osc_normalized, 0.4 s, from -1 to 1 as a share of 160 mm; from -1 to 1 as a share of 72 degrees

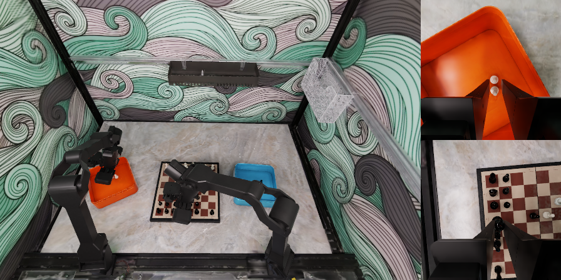R 192 45 101, 3 33 -94, 100 -9 0, 10. L 362 389 51, 0 34 -94, 100 -1 -1, 17. Camera -140 -52 867, 65 -2 -76, 0 -100 2

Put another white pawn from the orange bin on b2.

[0.000, 0.002, -0.085, 0.001, -0.003, 0.004, 0.93, -0.001, -0.001, -0.059, 0.000, 0.000, 0.000, 0.58]
